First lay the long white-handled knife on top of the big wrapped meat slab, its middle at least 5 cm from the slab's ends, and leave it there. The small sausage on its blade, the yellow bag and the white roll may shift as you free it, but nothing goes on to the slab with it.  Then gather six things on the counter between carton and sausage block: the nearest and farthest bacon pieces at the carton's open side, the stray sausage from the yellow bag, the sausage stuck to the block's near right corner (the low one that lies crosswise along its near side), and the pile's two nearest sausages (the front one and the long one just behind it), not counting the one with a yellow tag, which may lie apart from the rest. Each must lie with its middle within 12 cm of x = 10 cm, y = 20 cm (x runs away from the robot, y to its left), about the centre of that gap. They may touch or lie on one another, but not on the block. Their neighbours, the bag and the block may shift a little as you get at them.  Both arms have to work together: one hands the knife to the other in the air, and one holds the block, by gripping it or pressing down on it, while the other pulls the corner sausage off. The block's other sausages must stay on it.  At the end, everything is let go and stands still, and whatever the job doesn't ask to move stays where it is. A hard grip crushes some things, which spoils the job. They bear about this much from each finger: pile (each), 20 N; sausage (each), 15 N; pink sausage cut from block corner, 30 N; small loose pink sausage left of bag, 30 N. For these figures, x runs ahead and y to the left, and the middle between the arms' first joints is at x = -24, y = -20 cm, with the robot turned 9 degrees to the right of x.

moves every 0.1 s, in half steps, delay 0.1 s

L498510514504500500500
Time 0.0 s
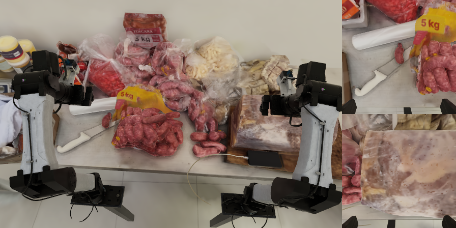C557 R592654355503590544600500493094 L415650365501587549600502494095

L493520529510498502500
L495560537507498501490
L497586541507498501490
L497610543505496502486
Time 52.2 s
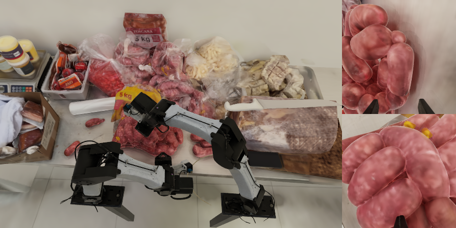C557 R466700361460589522549501587000 L489716334493558581505581442048

R479510507505498506500 L499520522502500499500
R477510508505498506500 L500512515
R477510508505498506500 L498510510
R479510507504498505500 L494508507
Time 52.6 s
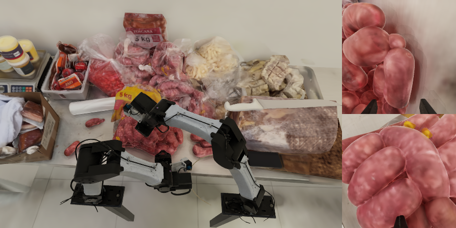C557 R466700361460589522549501587000 L490717336494558581507581442048

R479510507504498505500 L492508506
R477510508505498506500 L490508507501498506500
R477510508505498506500 L490508507501498506500
R479510507504498505500 L491506504
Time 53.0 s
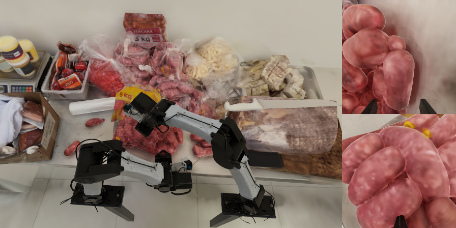C557 R466700361460589522549501587000 L490718337493558581506581442048

R479510507504498505500 L495502502
R477510508505498506500 L496500502
R477510508505498506500 L496498502
R479510507504498505500 L496498502
R477510508505498506500
R477510508505498506500
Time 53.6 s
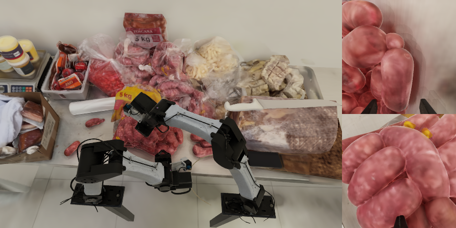C557 R466700361460589522549501587000 L489718337492558581505581442048

R477512508504498505500
R477510508504498505500
R477510508505498506500
R477510508505498506500 L500502504502502499500
R479510507504498505500 L499506512
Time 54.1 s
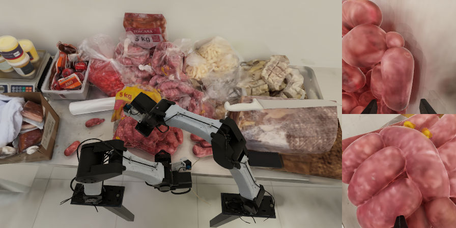C557 R466700361460589522549501587000 L489718337492558581504581442048

R477510508505498506500 L495508518
R477510508505498506500 L498508521
R477510508504498505500 L504504514501500493500
R477510508505498506500 L510498508501502493500
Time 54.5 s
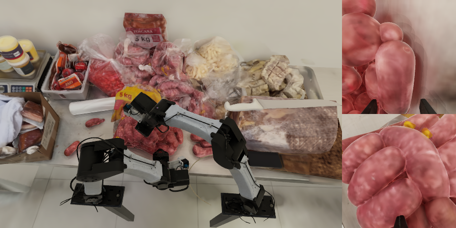C557 R466700361460589522549501587000 L486721340490558581502581442048

R477510508505498506500 L515494504500502491500
R477510508504498505500 L512494503501502493500
R477512508504498505500 L512494501501500493495
R477510508505498506500 L511494500501500493495
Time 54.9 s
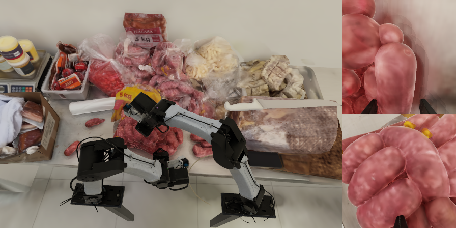C557 R466700361460589522549501587000 L486721340491558581502581442046

R477510508505498506500 L509494500501500493493
R477510508505498506500 L509494500499500494493
R479512507504498505500 L506494499500500496493
R479510507504498505500 L505496498498500496493
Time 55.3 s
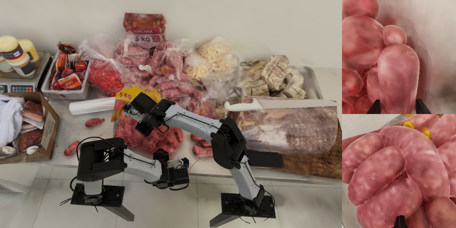C557 R466700361460589522549501587000 L487720341491557582503582443038

R477510508505498506500 L505498496498500496493
R476510506505498506500 L505500496497500497493
R477510508505498506500 L505500496497500497493
R477510508505498506500 L504500498497500497493
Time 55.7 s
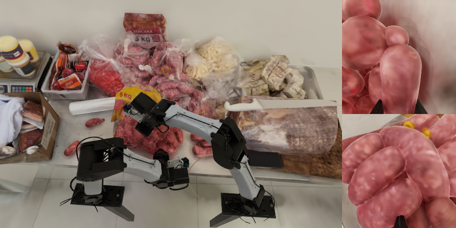C557 R466700361460589522549501587000 L487720341491557582503582443033

R479512507504498505500 L504500498498500496495
R477510508505498506500 L504500498498500496495
R477510508505498506500 L504500498499500498506
R477510508504498505500
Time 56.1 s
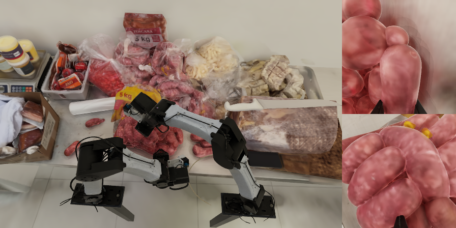C557 R466700361460589522549501587000 L487720341491558581504582442033

R477510508505498506500
R477510508505498506500
R477510508504498505500
R479512507504498505500
R477510508505498506500
R477510508505498506500
R477510508505498506500
R477510508505498506500
R477510508505498506500
R478510505504498505500
R479512507504498505500
R477510508505498506500 L498498496
R479512507504498505500 L495496494500498500500
R479512507504498505500 L491490484499496503500
R477510508505498506500 L487484477
R477510508505498506500 L486470465501498506500
R476510506505498506500 L483458457503500512500
R477510508504498505500 L485440463505500511500
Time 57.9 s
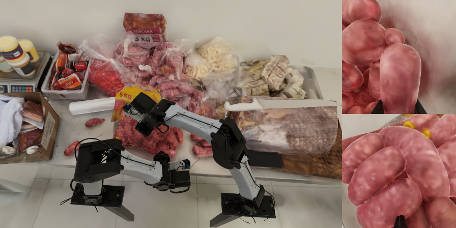C557 R466700361460589522549501587000 L489717335493560580507580440033

R479512507504498505500 L486428469506500508500
R479510507505498506500 L485434481506500508500
R477510508505498506500 L482444490507500510500
R479512507504498505500 L478468499507500515500
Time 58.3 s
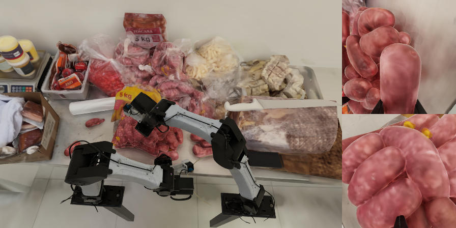C557 R466700361460589522549501587000 L491707330496561579511579440033

R476512506504498505500 L476486504507500516500
R477510508505498506500 L478492505507502515500
R479510507505498506500 L481494506507502515500
R477512508504498505500 L483494506508502512500
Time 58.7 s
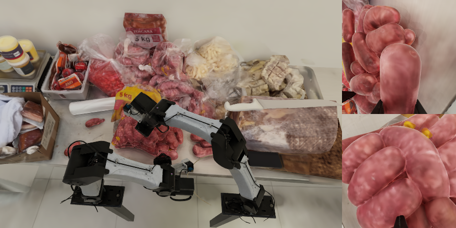C557 R466700361460589522549501587000 L490706330494561579510580440033

R477510508505498506500 L485494505508502512500
R477510508505498506500 L487494506507502510500
R477512508504498505500 L492494506506502508500
R479510507504498505500 L494496507507502506500
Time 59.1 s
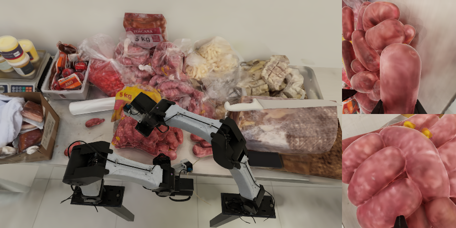C557 R466700361460589522549501587000 L489706330492560580507580441033

R479512507504498505500 L496496506506502504500
R477510508505498506500 L497498503
R476510506505498506500
R477510508504498505500 L498504501
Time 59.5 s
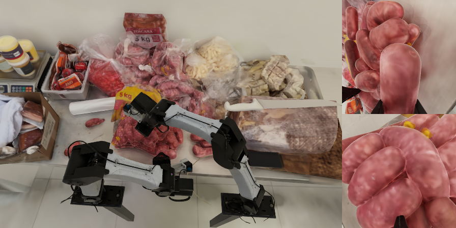C557 R466700361460589522549501587000 L489705330492558581506582443033

R477510508505498506500 L497504499
R477510508505498506500 L497506499
R479510507504498505500 L497506499
R477510508505498506500 L497504499
R477510508505498506500
